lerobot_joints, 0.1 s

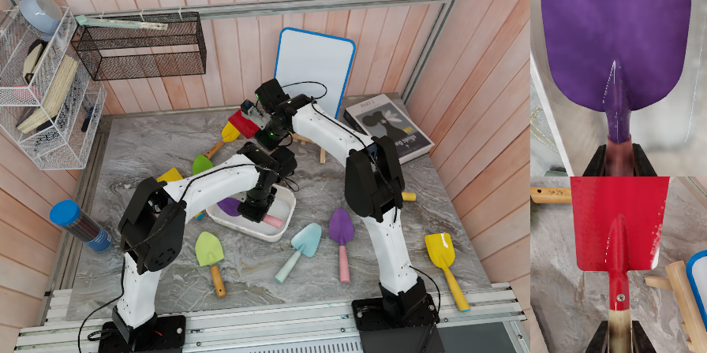R joints 29 129 116 -47 0 -18, 488 -32 126, 42 25 -87, 70 -70 14, 16. L joints -50 120 97 -69 -5 -109, 267 14 80, 5 8 -100, 86 -52 0, 20. Camera -116 1 846, 55 -2 -84, -8 -100 -2
{"right_j1.pos": 28.6, "right_j2.pos": 129.0, "right_j3.pos": 116.0, "right_j4.pos": -47.2, "right_j5.pos": -0.3, "right_j6.pos": -18.0, "right_grip.pos": 17, "left_j1.pos": -49.9, "left_j2.pos": 119.6, "left_j3.pos": 97.3, "left_j4.pos": -69.2, "left_j5.pos": -5.4, "left_j6.pos": -108.8, "left_grip.pos": 21}

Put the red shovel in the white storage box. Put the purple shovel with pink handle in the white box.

{"right_j1.pos": 28.7, "right_j2.pos": 129.3, "right_j3.pos": 115.9, "right_j4.pos": -46.9, "right_j5.pos": -0.1, "right_j6.pos": -17.6, "right_grip.pos": 0, "left_j1.pos": -49.5, "left_j2.pos": 123.0, "left_j3.pos": 92.3, "left_j4.pos": -61.3, "left_j5.pos": -5.5, "left_j6.pos": -109.1, "left_grip.pos": 0}
